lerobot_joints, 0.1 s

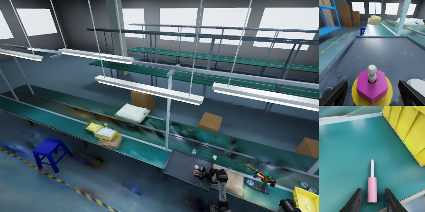R joints -70 94 9 45 -36 -29, 193 -419 13, 76 -36 -54, -42 -91 1, 40. L joints 19 123 42 62 -63 -20, 330 477 71, 11 98 -14, 99 -11 3, 86. Camera -861 589 1754, 80 25 -54, 30 -95 0
{"right_j1.pos": -69.7, "right_j2.pos": 94.4, "right_j3.pos": 8.5, "right_j4.pos": 44.6, "right_j5.pos": -35.5, "right_j6.pos": -29.1, "right_grip.pos": 43, "left_j1.pos": 18.9, "left_j2.pos": 123.0, "left_j3.pos": 42.2, "left_j4.pos": 61.7, "left_j5.pos": -63.4, "left_j6.pos": -19.8, "left_grip.pos": 93}

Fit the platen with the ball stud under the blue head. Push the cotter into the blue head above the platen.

{"right_j1.pos": -69.9, "right_j2.pos": 93.8, "right_j3.pos": 8.8, "right_j4.pos": 42.6, "right_j5.pos": -35.5, "right_j6.pos": -29.3, "right_grip.pos": 0, "left_j1.pos": 18.9, "left_j2.pos": 123.0, "left_j3.pos": 42.2, "left_j4.pos": 61.7, "left_j5.pos": -63.5, "left_j6.pos": -19.8, "left_grip.pos": 50}
